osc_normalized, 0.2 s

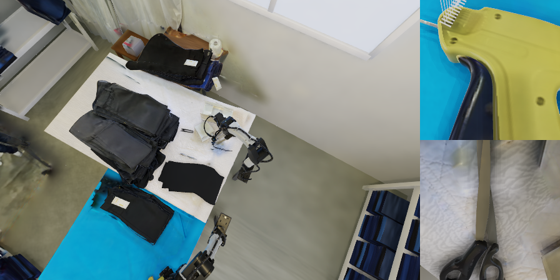R 233 -360 113, -4 -12 -99, 86 -52 3, 38. L 176 651 -4, 37 65 -66, 86 -50 -1, 92. Camera 148 72 1364, 13 -26 -96, -89 -45 0

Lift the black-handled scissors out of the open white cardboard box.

[0.080, 0.110, -0.201, -0.093, 0.049, -0.024, 0.19, -0.001, 0.009, 0.008, 0.006, 0.000, 0.013, -0.99]
